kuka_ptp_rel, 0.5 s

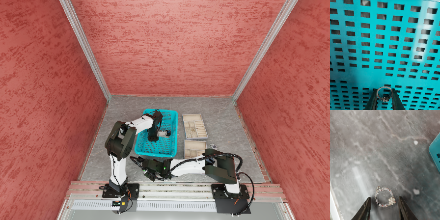R joints 80 116 70 -10 9 13, 112 165 17, 25 51 -83, 90 -43 1, 42. L joints -28 112 75 -50 4 62, 316 131 17, 0 -8 -100, -100 -2 0, 22. Camera -122 62 880, 63 0 -77, 1 -100 0

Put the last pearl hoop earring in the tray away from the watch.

R: PTP_REL {A1 0.12, A2 1.64, A3 0.07, A4 -0.13, A5 0.20, A6 0.08}
R: GRIP(41.7)
L: PTP_REL {A1 3.04, A2 -9.60, A3 -3.94, A4 -3.12, A5 4.56, A6 4.69}
L: GRIP(17.5)
